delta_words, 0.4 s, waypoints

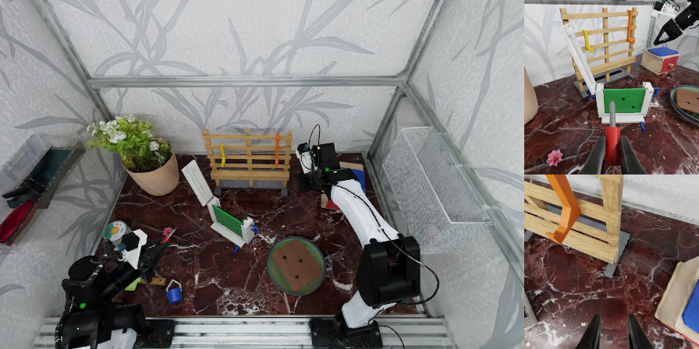R 130 690 542, -26 75 61, 93 2 37, 22. L -287 668 297, 57 21 80, 82 0 -58, 12. Camera 898, -1 78 63, 100 1 0

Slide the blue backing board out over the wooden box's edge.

R right 139 down 27 away 93 tipnear 5 cw 22 tipright 2 open 1 L right 0 close 12
